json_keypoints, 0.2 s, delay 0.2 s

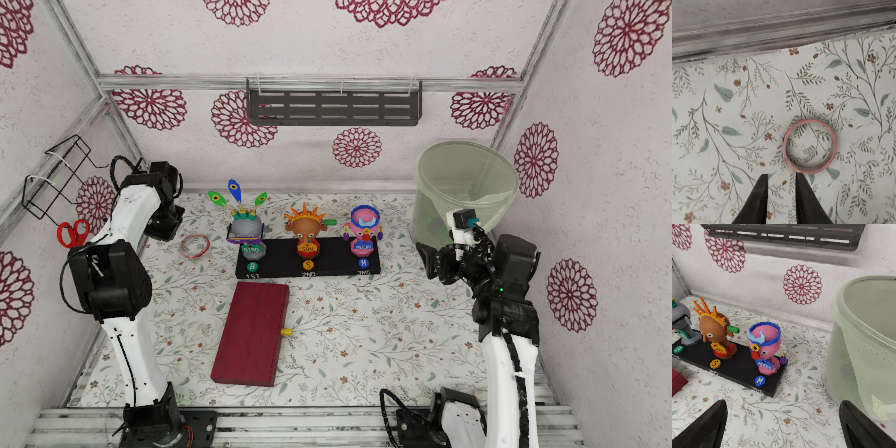R 297 -283 310, 87 37 -32, 40 -92 0, 81. L 455 406 133, 17 31 -93, 97 -21 10, 19. Camera -134 -58 887, 64 -1 -77, -1 -100 1
{"right": {"points": [193.0, -328.2, 348.9, 277.4, -237.1, 309.9, 317.3, -329.5, 310.2]}, "left": {"points": [435.6, 367.8, 245.1, 474.2, 401.6, 134.9, 436.6, 409.6, 130.9]}}

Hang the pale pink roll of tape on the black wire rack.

{"right": {"points": [193.0, -328.1, 348.8, 277.4, -237.1, 309.8, 317.2, -329.4, 310.1]}, "left": {"points": [451.5, 375.8, 211.1, 473.4, 382.7, 91.8, 435.6, 387.7, 91.3]}}
